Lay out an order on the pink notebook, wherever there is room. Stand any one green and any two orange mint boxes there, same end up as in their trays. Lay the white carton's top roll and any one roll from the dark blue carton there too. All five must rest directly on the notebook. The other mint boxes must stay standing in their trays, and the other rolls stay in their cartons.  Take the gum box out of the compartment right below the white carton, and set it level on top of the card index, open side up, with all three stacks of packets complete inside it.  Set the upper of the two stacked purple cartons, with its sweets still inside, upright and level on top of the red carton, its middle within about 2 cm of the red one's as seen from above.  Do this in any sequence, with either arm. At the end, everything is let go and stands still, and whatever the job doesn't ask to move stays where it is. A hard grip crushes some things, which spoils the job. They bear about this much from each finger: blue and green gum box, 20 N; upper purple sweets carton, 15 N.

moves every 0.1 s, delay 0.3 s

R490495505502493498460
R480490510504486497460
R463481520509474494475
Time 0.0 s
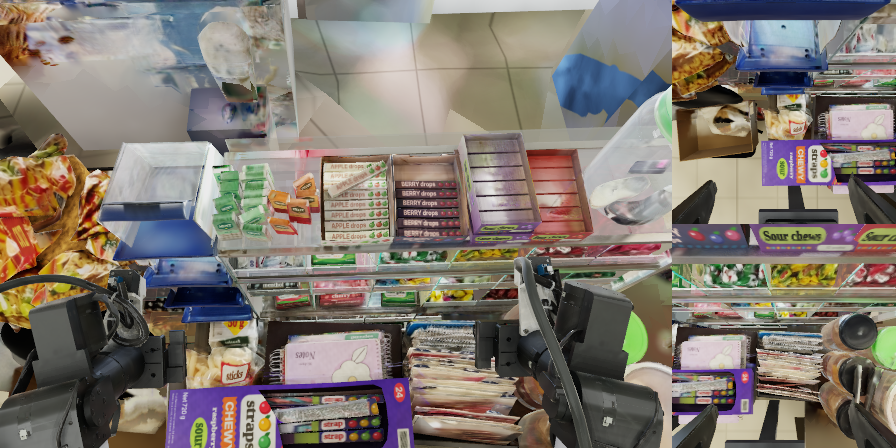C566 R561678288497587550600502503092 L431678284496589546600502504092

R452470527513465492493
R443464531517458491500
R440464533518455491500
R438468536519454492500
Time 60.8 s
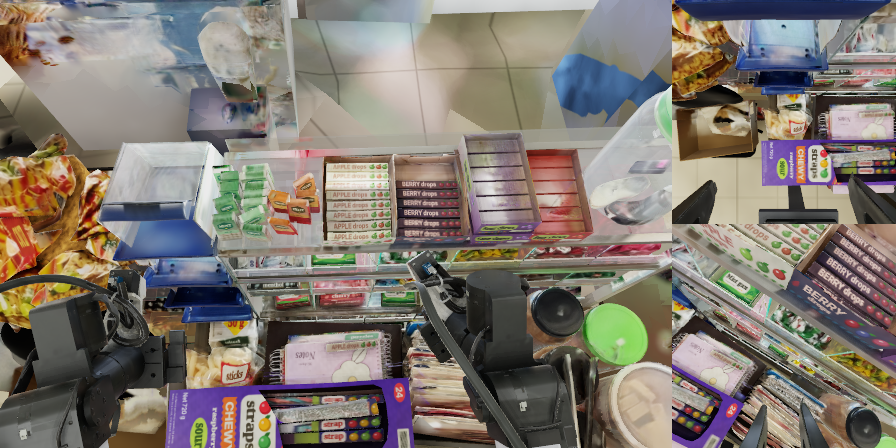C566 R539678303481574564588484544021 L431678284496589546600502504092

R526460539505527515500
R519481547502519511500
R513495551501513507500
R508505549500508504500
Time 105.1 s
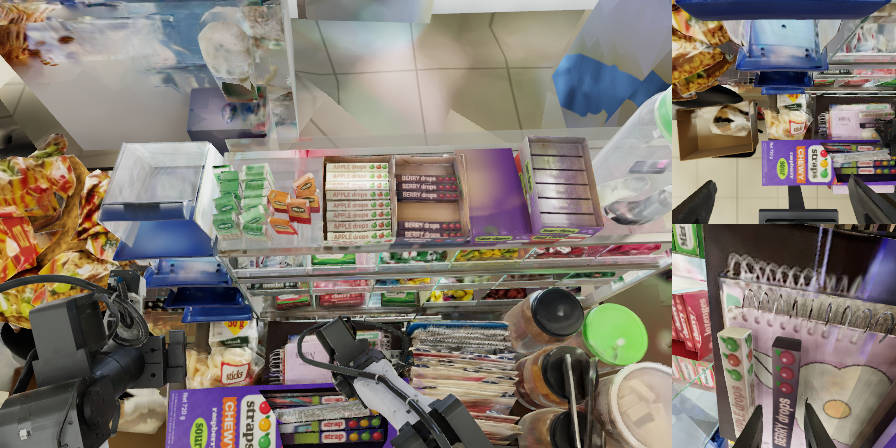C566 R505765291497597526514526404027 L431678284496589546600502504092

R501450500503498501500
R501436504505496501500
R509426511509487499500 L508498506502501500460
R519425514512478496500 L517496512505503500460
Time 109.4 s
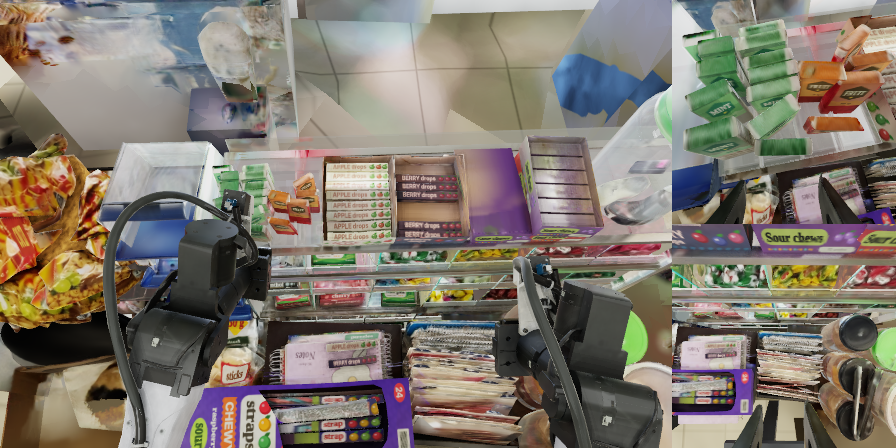C566 R561678288496586550600502504027 L466673320510569571599501486049

L501501508
L501502508
L500501509
L500501506
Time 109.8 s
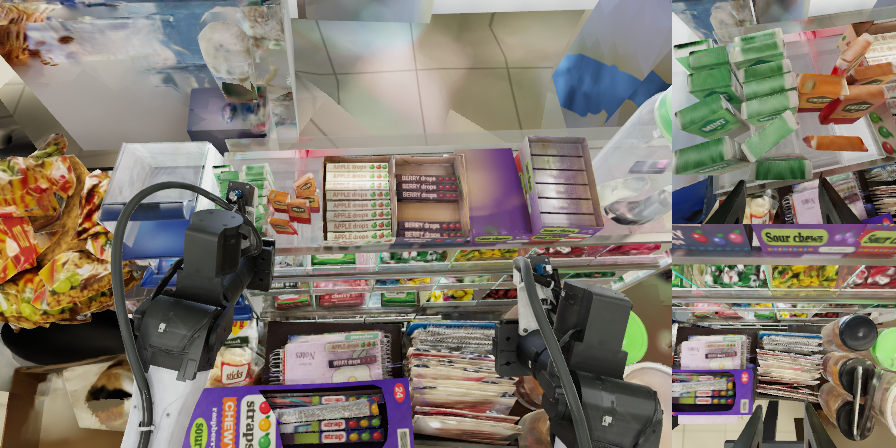C566 R561678288496586550600502504027 L467674324510570571599501486049

L499502503
L499502500
hold
hold
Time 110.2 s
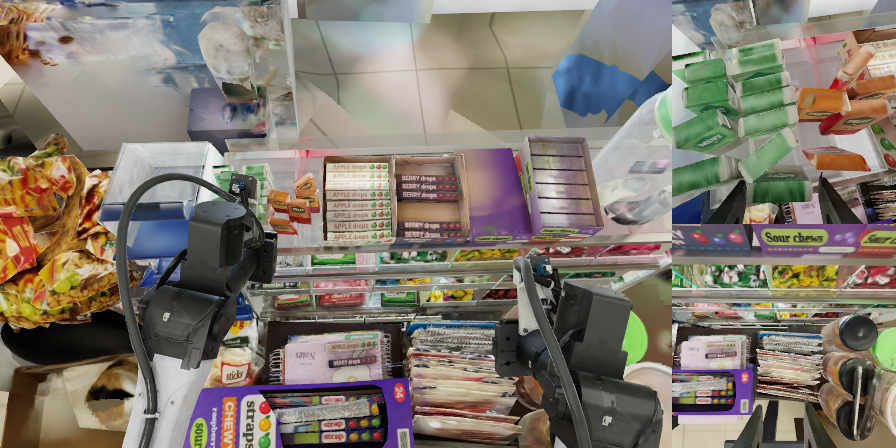C566 R561678288496586550600502504027 L467674326510569571599501486049

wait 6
L499501500499500500495
L500501500499500500495
L500500500500500500494
L500499499500500500494
L500499499500500500494
L500499499500500500494
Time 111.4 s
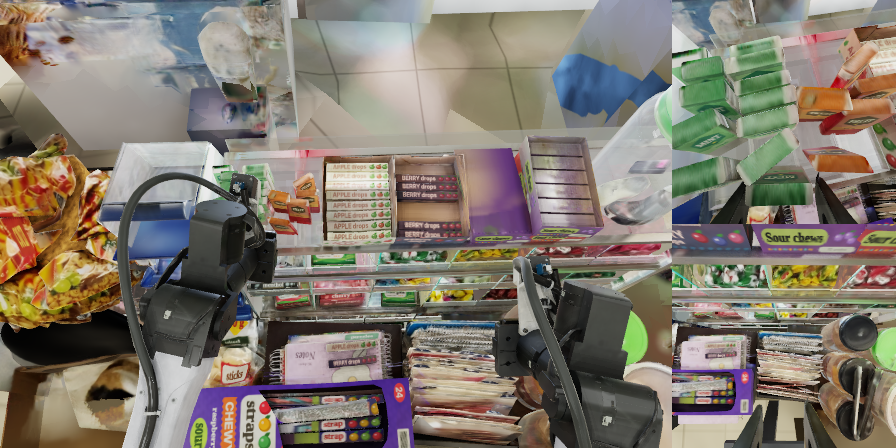C566 R561678288496586550600502504027 L467674326510570571599501486042

L500499499500500500494
L500499499500500500494
L500499500500500500495
L500499500501500500507
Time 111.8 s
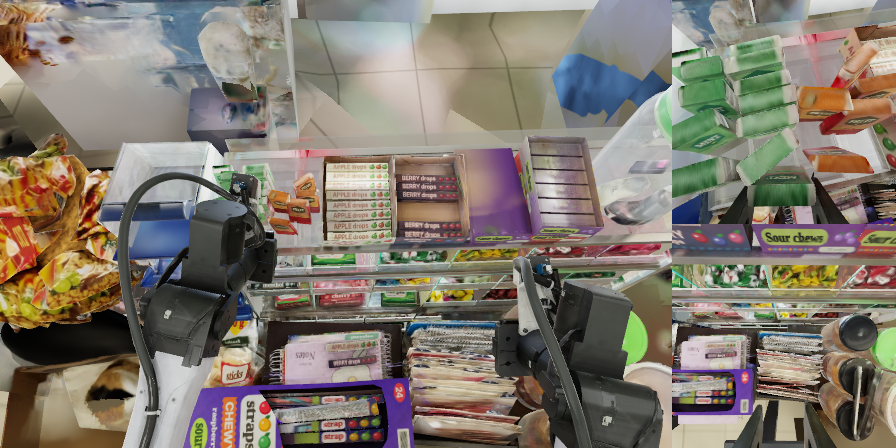C566 R561678288496586550600502504027 L467674326510570571599501486037

L500492499
L500486498
L500475497
L501470497
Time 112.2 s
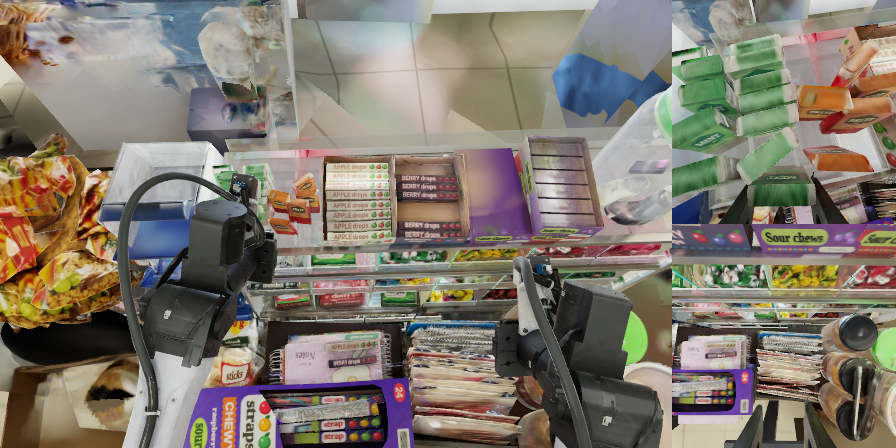C566 R561678288496586550600502504027 L467674326510570570599501486037

L501471499
L501475500
L501486501
L502495502
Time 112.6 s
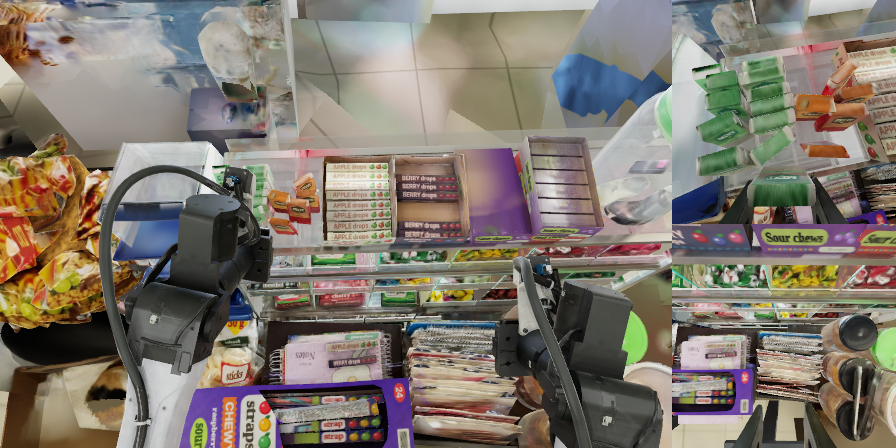C566 R561678288496586550600502504027 L467664324510570571599501486037

L501502502
L501504502
L501504502
L502504502
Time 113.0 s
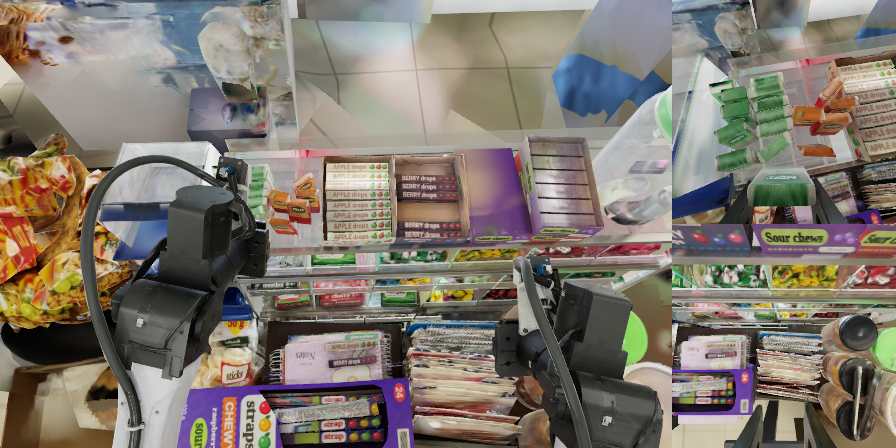C566 R561678288496586550600502504027 L467660324510569572599501486037

L501503501
L501502501
hold
hold
hold
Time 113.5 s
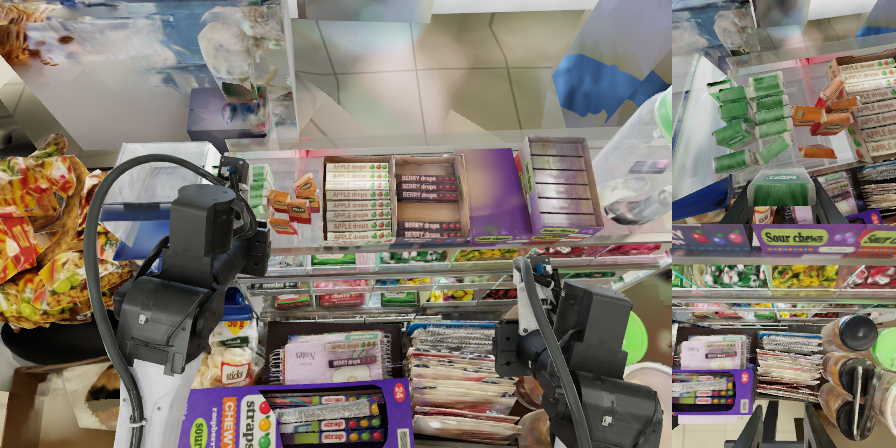C566 R561678288496586550600502504027 L467660324510569571599501486037

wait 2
L499498489
L498496477
L499497463
L499492452
L499489448
L501504459503498499500
L503522470502497499500
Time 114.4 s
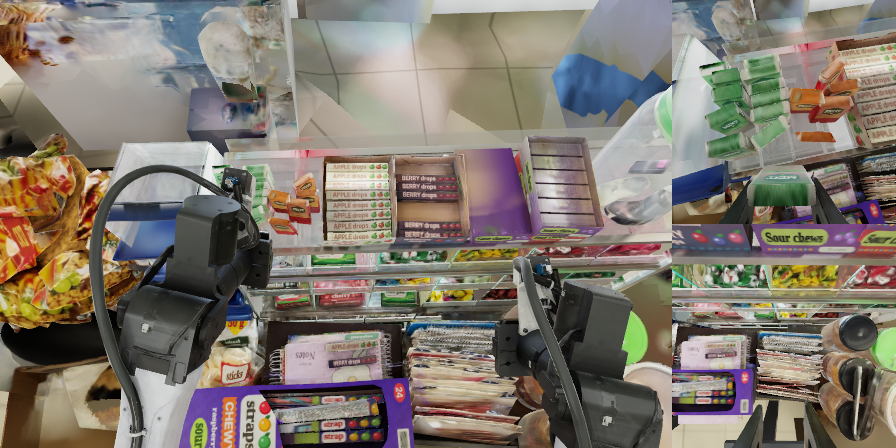C566 R561678288496586550600502504027 L467663317509572569599501485037

L504536477500496499500
L501528483499497500500
L500526486500496500500
L501527490502496499500
